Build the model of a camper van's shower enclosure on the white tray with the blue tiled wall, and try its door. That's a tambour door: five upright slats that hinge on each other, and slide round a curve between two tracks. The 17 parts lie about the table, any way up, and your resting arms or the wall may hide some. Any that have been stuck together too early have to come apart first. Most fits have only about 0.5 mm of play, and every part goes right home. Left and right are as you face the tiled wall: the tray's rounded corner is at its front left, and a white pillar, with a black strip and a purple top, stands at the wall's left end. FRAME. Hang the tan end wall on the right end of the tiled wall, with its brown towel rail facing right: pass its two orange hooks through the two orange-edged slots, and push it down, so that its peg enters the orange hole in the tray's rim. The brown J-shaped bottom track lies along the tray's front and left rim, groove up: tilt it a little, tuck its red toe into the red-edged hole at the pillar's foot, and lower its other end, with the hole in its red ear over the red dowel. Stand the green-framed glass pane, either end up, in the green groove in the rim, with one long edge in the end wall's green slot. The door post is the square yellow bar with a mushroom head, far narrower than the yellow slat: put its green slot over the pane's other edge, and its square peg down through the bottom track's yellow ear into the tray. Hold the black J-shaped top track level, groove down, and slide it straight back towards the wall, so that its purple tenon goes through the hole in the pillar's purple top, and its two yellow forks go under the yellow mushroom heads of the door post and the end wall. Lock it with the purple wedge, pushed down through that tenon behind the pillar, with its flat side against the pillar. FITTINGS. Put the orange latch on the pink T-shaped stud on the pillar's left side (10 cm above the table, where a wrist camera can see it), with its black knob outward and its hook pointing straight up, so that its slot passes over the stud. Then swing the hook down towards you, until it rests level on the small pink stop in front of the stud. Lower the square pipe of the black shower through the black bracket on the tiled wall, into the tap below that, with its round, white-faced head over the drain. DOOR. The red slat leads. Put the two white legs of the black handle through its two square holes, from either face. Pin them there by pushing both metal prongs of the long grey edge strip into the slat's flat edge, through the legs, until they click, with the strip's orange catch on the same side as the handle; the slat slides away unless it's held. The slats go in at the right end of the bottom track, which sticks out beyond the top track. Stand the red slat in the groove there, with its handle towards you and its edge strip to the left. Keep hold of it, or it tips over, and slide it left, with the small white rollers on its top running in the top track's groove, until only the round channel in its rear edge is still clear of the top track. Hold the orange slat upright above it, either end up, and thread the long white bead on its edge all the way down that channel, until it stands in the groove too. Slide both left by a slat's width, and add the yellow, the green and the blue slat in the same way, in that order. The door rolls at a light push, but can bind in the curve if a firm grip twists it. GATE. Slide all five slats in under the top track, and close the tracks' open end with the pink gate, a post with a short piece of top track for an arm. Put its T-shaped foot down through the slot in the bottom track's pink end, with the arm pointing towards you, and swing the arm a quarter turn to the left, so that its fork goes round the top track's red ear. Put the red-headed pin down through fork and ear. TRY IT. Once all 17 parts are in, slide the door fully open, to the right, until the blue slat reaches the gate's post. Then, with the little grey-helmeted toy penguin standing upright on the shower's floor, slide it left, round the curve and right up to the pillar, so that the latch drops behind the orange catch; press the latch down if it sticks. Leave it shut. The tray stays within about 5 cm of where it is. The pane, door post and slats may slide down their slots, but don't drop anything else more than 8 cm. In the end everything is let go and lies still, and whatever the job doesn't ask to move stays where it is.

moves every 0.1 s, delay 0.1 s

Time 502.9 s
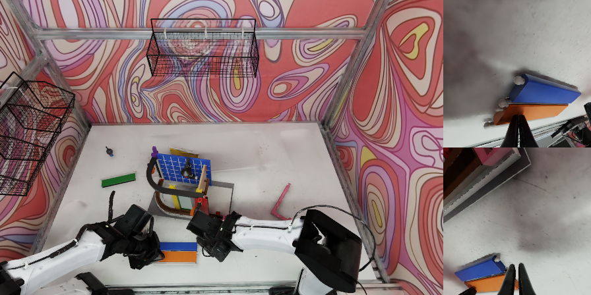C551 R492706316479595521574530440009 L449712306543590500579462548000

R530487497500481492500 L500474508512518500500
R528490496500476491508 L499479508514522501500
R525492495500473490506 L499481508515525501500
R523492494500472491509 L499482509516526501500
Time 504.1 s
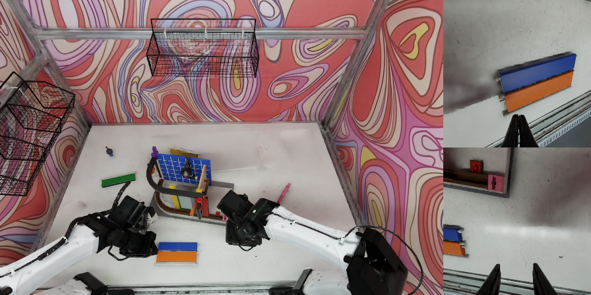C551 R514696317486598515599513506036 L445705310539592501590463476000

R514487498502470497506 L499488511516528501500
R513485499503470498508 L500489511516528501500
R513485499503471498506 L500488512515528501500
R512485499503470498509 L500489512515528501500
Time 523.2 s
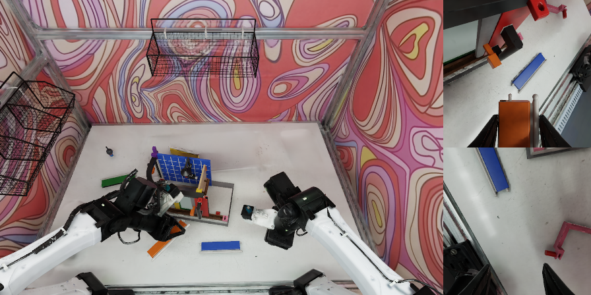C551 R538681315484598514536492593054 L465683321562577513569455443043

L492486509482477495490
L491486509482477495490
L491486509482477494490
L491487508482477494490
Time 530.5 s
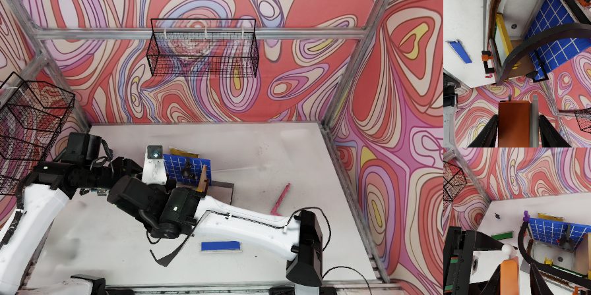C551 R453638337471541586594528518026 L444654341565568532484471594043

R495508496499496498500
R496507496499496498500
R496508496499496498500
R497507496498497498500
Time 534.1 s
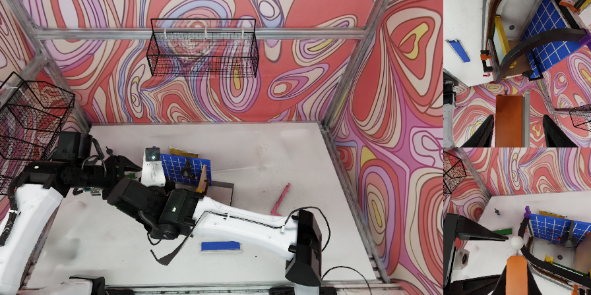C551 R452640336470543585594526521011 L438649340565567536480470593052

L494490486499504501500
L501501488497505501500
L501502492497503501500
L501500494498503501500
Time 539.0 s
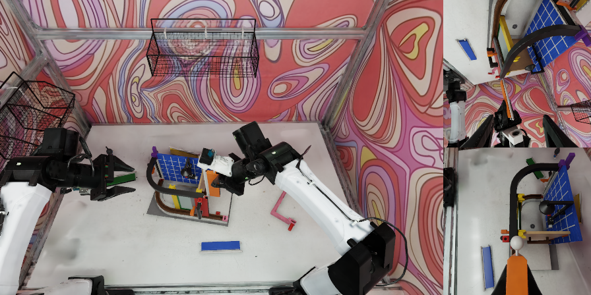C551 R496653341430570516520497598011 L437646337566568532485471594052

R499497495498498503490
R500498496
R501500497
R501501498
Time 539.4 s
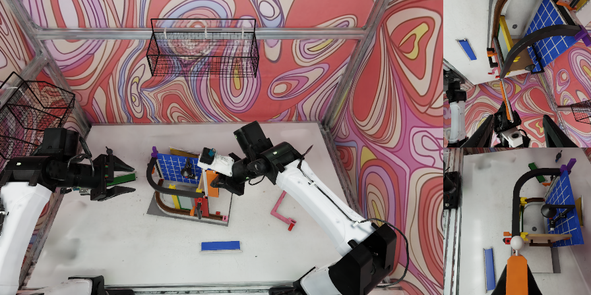C551 R495652340428568514519499598011 L437646337566568532485471594052

R501502498
R501502499
R501502499
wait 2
R500504499500500499509
R499506498
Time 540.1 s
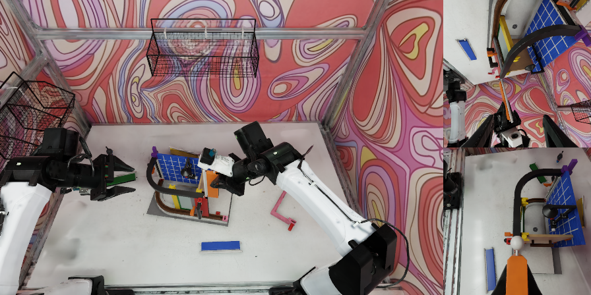C551 R495653340428568513518500598011 L437646337566568532485471594052

R499508498
R498507500
R498506503
R498507503
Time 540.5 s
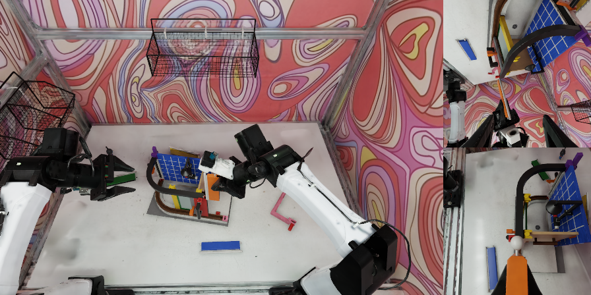C551 R496655339429569512518501598011 L437646337566568532485471594052

R497506504
R497505505
R497504505503500501500
R497504505503500501500
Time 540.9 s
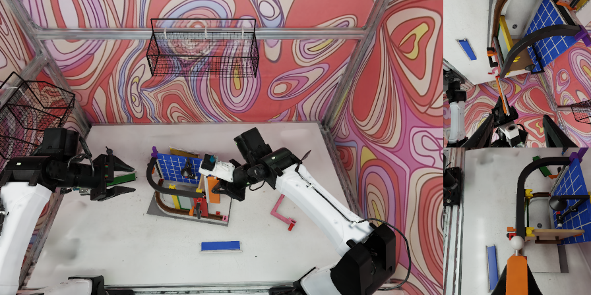C551 R496658338429569512518502598011 L437646337566568532485471594052

R497504504503500501500
R496504504503500501500
R497502504503500501500
R496499504504500501500
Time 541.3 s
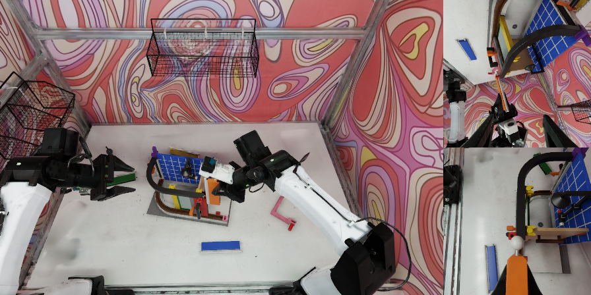C551 R496660338429570512518502598011 L437646337566568532485471594052

R496497504504500501500
R497497504503500501500
R498498504
R498498504
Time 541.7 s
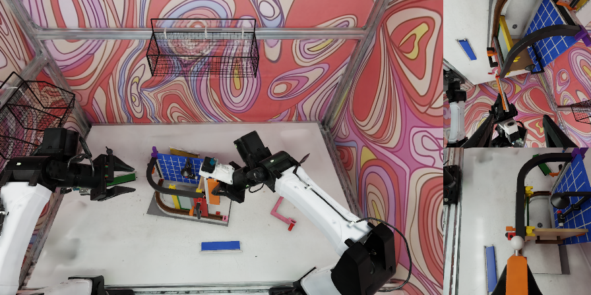C551 R496660339429569512518501598011 L437646337566568532485471594052

R497498503
R498499503
R499499502
R500500502
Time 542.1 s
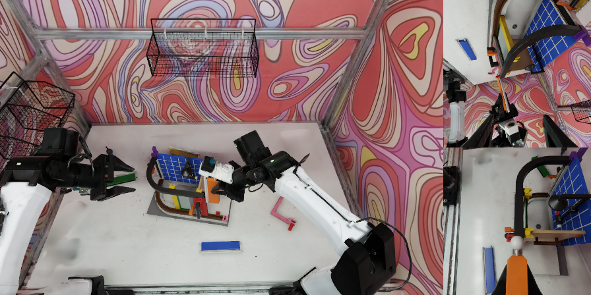C551 R496660339428568513518500598011 L437646337566568532485471594052

hold
hold
hold
hold
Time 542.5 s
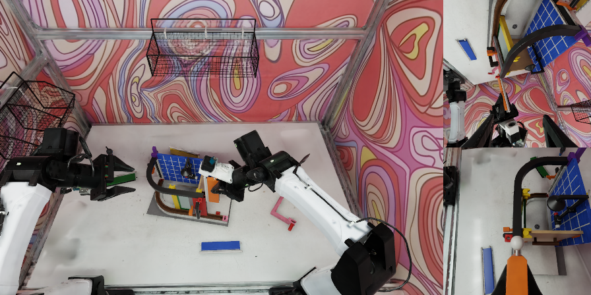C551 R496660340428568514519499598011 L437646337566568532485471594052

hold
R500496500
R500491500
R500487500
R500484499
R500486498
R501489498
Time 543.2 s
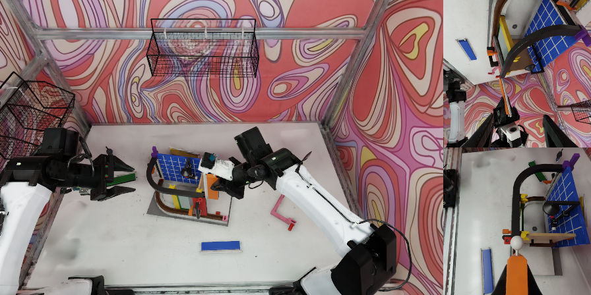C551 R495654340427567516519497598011 L437646337566568532485471594052

R498494499
R496499499497500498500
R496503499497500498500
R497504499497500498500
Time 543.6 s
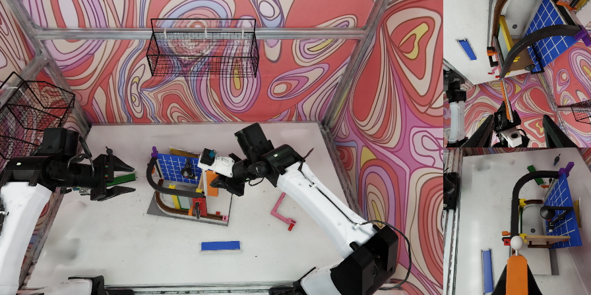C551 R495653340428567516518497598011 L437646337566568532485471594052

R498503499497500498500
R499502499497500499500
R498502499497500499500
R499502499497500499500
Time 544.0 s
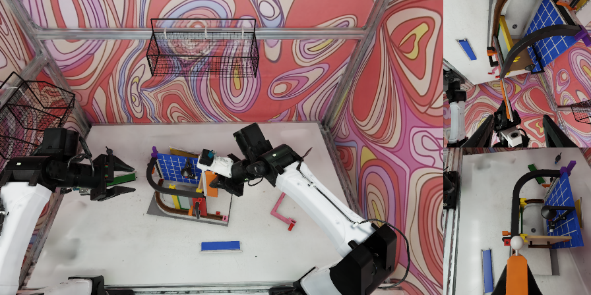C551 R495653340428568515518497598011 L437646337566568532485471594052

R499502499
R499501498
R499500498
hold
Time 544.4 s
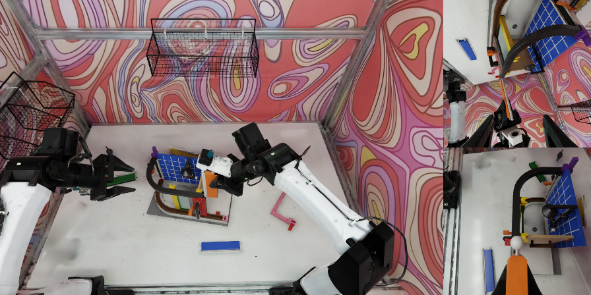C551 R494653340429569514518499598011 L437646337566568532485471594052

hold
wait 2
R502502501501500503500
R504503502502501506500
R505505502502500508500
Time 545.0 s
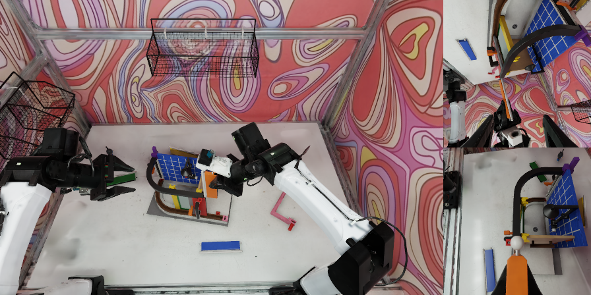C551 R494654340428568514518499598011 L437646337566568532485471594052

R505502501503500510500
R503496501504500509500
R501493500504499508500
R500492501504499506500
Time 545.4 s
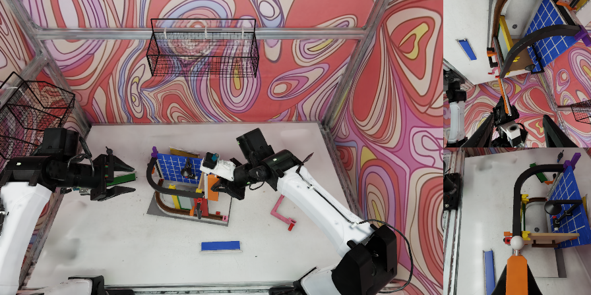C551 R495656340425564514518500598011 L437646337566568532485471594052

R501494501503500505500
R502495501503500504500
R502496500502500503500
R501495500502500502500
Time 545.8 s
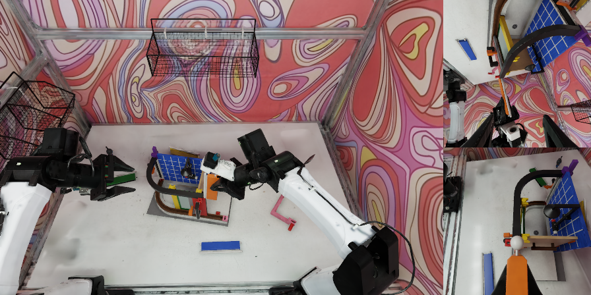C551 R496656340423562515518499598011 L437646337566568532485471594052

R500497500
hold
hold
hold
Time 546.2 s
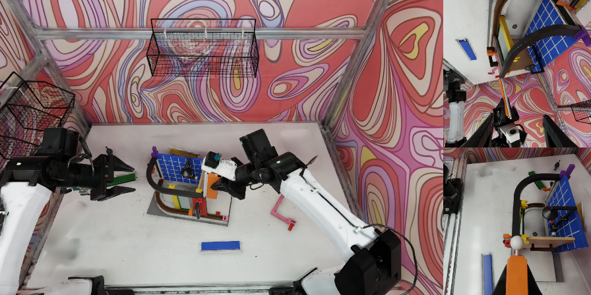C551 R496655340422561515518498598011 L437646337566568532485471594052

hold
R500501500
R500503501
R499504500
R498505499500499499500
R498504499
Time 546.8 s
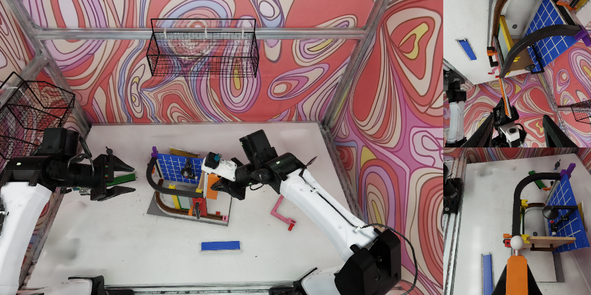C551 R496656340422561515518499598011 L437646337566568532485471594052

R498504499500500498500
R498504499
R499504500
R499504500
R499504500
R499504500
R499504500
R500503501
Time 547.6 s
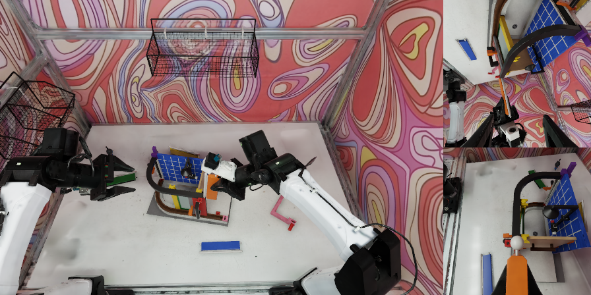C551 R495657340423562516518498598011 L437646337566568532485471594052

R500502501
R500502501
hold
hold
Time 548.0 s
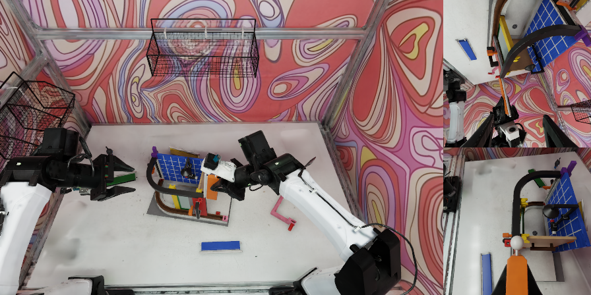C551 R495657340423562516519498598011 L437646337566568532485471594052

hold
hold
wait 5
R500501500499500497500
R499503499499501495500
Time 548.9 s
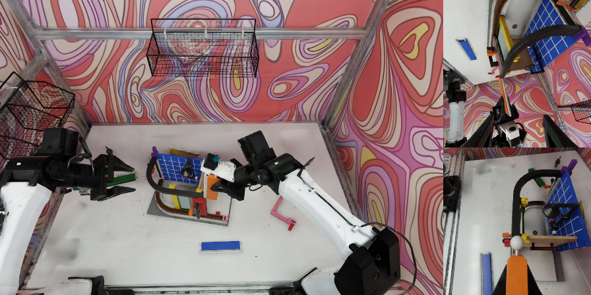C551 R495657340424563516519498598011 L437646337566568532485471594052

R499507499499501493500
R500509499499501493500
R502514500499501495500
R502518500
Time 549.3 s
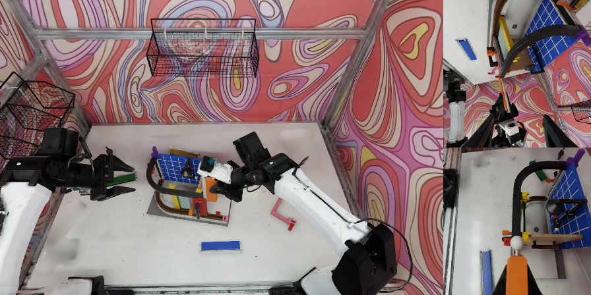C551 R494661340428568515519498598011 L437646337566568532485471594052

R502523500
R502527500
R500525501
R499524502
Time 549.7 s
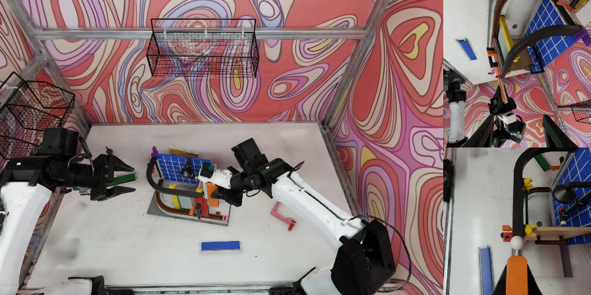C551 R495670339430570514519500598011 L437646337566568532485471594051

R499523503
R499524503
R499524503
R499523503
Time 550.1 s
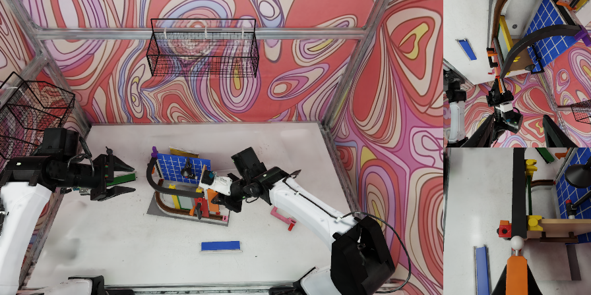C551 R495678339430570514519500598011 L437646337566568532485471594051

R499515504
R498512504
R499510503
R499511502
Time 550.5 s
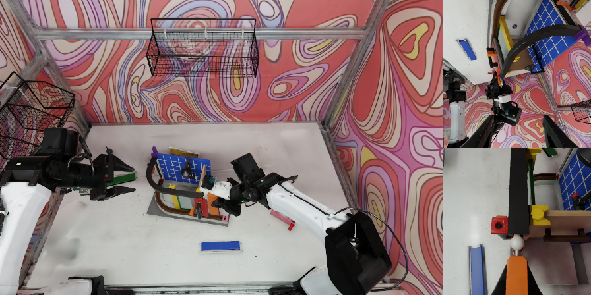C551 R495683340429569515520499598011 L437646337566568532485471594051

R500510501
R500509502
R500509502
R500509501
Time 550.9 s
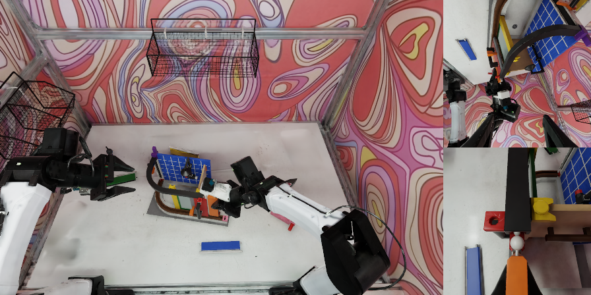C551 R495686340429569515520499598011 L437646337566568532485471594051

R500509501
R501506501
R501504501
R500502501
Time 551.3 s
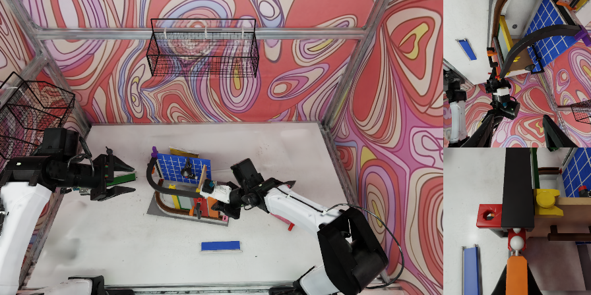C551 R495688340429569515520499598011 L437646337566568532485471594051

hold
hold
hold
hold
hold
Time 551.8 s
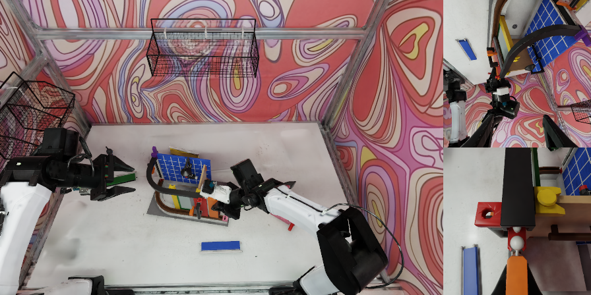C551 R495689340429569515520499598011 L437646337566568532485471594051

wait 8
R498500501
R495500501
R492500502
R491500503
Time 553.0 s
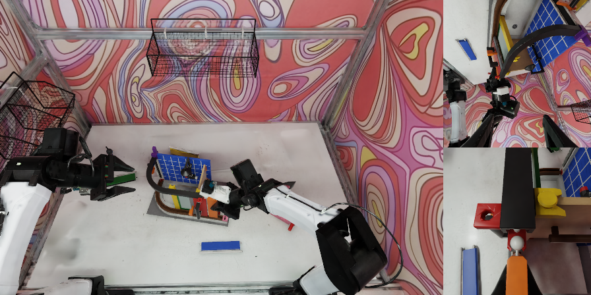C551 R493689340428568515518498598011 L437646337566568532485471594051

R491500503
R491500504
R492500504
R492500504499502498500
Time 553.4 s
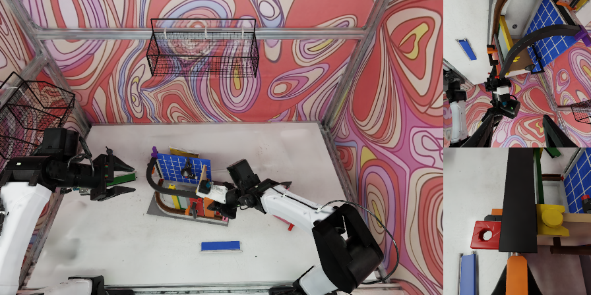C551 R490689340427567514517498599011 L437646337566568532485471594051

R495500503499503498500
R495500503499503498500
R494500503499503498500
R494500503499502498500
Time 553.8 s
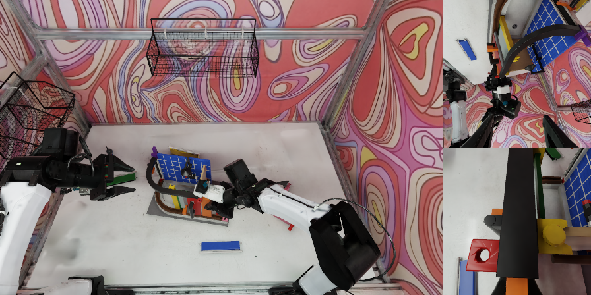C551 R489689341427567514517498598011 L437646337566568532485471594051

R497500503499502497500
R499500502499503497500
R501500502499503497500
R501500502499503497500
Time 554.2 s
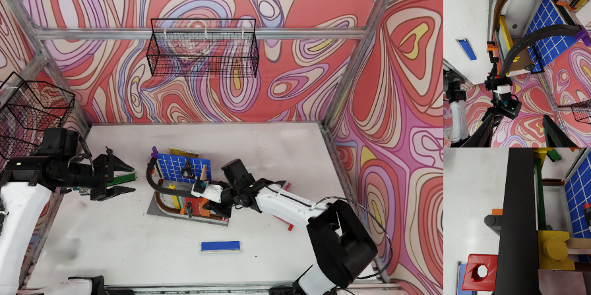C551 R487689341427567514517498598011 L437646337566568532485471594051

R501500502499503497500
R502500502499502498500
R502500502
R502500502
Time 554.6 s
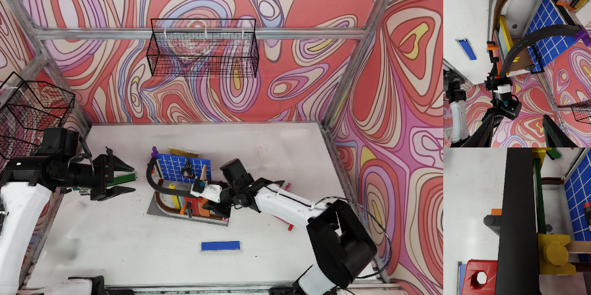C551 R487689341428568515519498598011 L437646337566568532485471594051

hold
hold
hold
hold
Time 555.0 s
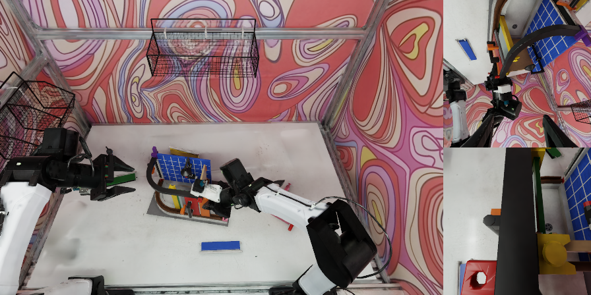C551 R487689341428568515519499598011 L437646337566568532485471594051

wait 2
R500500500500500500514
R500500500500500500513
R499500499500500500508
R499499498
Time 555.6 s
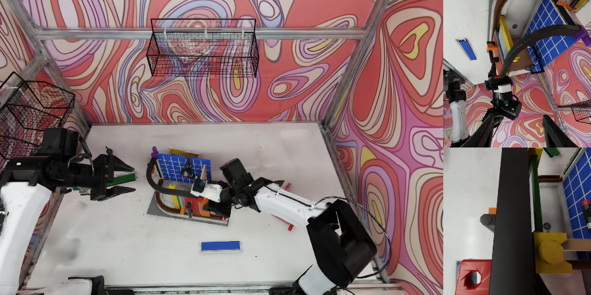C551 R488689341429569516520498598023 L437646337566568532485471594051

R499499498
hold
R505494498
R511489498
R519480496
R526470495
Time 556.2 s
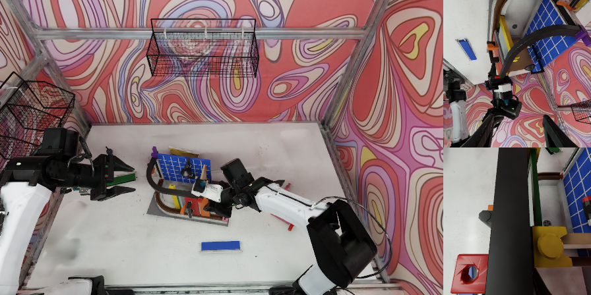C551 R491687342430570516522499598023 L437646337566568532485471594051

R530462507501503503500
R532462518501506504500
R524469528500508506500
R515475529499507507500
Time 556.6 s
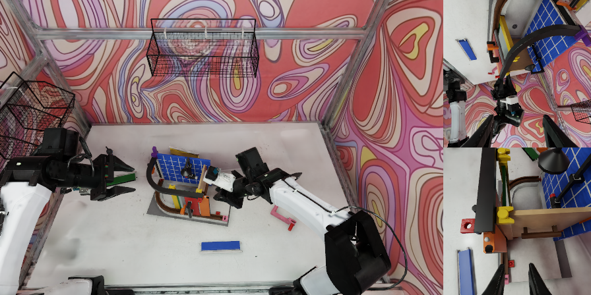C551 R500677349430567525530497595023 L437646337566568532485471594051

R506480526499505507500
R502483529498505508500
R501484533498505509500
R499483534499505510500
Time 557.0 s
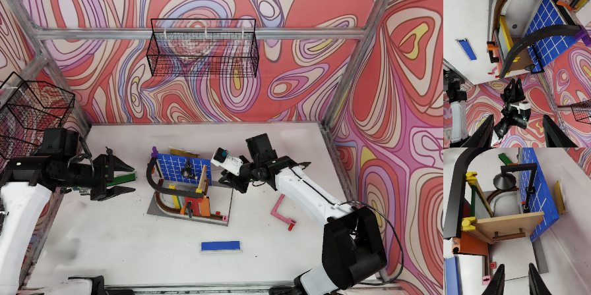C551 R502671361427562531538499593023 L437646337566568532485471594051

R497481537501505511500
R496479538502504512500
R496479538503504512500
R493484541503502513505
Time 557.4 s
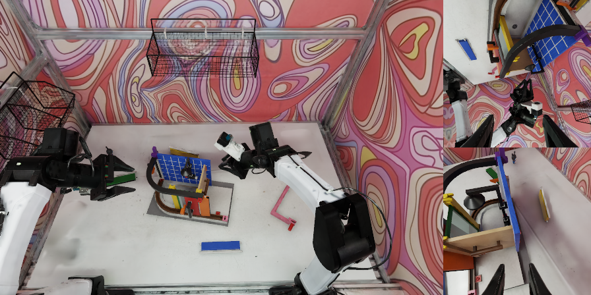C551 R502667373424555536544501590024 L437646337566568532485471594051

R490490542502501513505
R488494539501500512500
R484507529499497510500
R480516519498494509500
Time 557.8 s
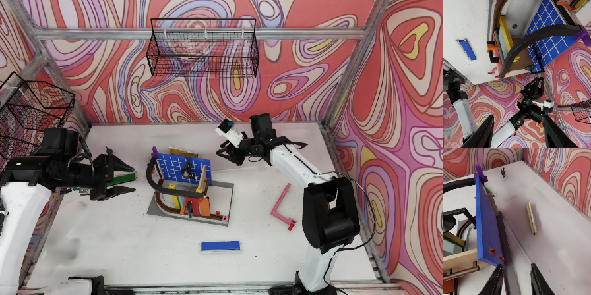C551 R499669385420548536544506589028 L437646337566568532485471594051

R477522513497493507500
R477528511498492506500
R478530510499493505500
R477527508500492504500
